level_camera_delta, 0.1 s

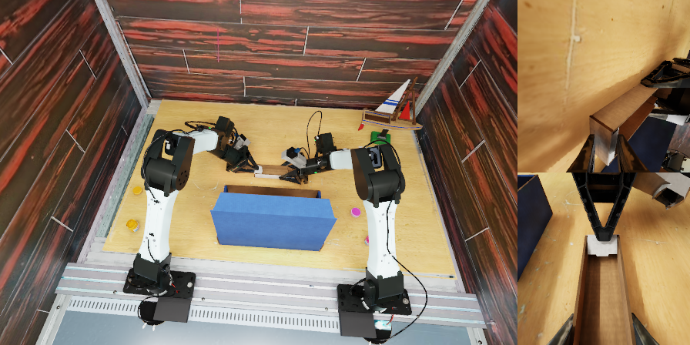R 97 871 572, -89 45 6, 7 0 100, 44. L -9 859 580, 74 67 -6, 67 -74 0, 20. Camera 883, 1 84 55, 100 -1 0

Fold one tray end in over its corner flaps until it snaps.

R500500500500500500498 L495502498501501518498
